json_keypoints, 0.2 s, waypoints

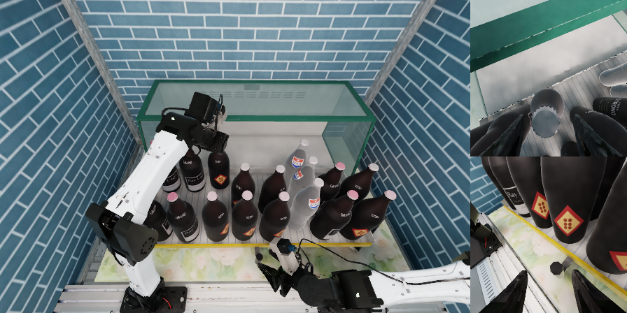R 88 -45 138, 55 69 -46, 70 -69 -20, 55. L 420 114 305, 57 -26 -78, -42 -91 0, 60. Camera -61 61 798, 65 -2 -76, -1 -100 1
{"right": {"points": [22.0, -128.3, 193.9, 62.0, -18.9, 146.2, 114.5, -70.9, 130.7]}, "left": {"points": [352.2, 145.2, 398.5, 403.5, 77.9, 304.5, 436.7, 150.5, 304.6]}}

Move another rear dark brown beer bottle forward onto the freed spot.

{"right": {"points": [22.1, -128.4, 193.7, 62.0, -19.0, 146.2, 114.5, -70.8, 130.8]}, "left": {"points": [360.9, 143.9, 388.9, 412.4, 80.2, 293.7, 442.8, 148.1, 293.8]}}
